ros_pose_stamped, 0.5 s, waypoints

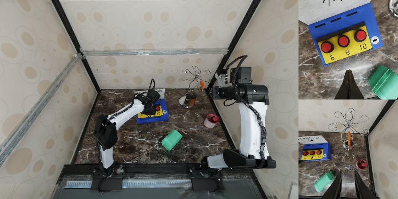R 315 -317 409, 69 2 -72, 4 -100 2, 27. L 347 42 174, 37 -9 -92, -22 -98 1, 0. Camera -135 40 883, 65 1 -76, 0 -100 -1
right_pose: {position: {x: 0.3153, y: -0.3170, z: 0.4088}, orientation: {x: -0.927, y: -0.023, z: -0.374, w: 0.000}}
right_gripper: {position: 0.0274}
left_pose: {position: {x: 0.3471, y: 0.0417, z: 0.1738}, orientation: {x: 0.975, y: -0.106, z: 0.193, w: 0.025}}
left_gripper: {position: 0.0000}

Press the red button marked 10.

right_pose: {position: {x: 0.3152, y: -0.3170, z: 0.4101}, orientation: {x: -0.926, y: -0.023, z: -0.376, w: 0.000}}
right_gripper: {position: 0.0282}
left_pose: {position: {x: 0.3468, y: 0.0419, z: 0.1722}, orientation: {x: 0.976, y: -0.106, z: 0.190, w: 0.024}}
left_gripper: {position: 0.0004}
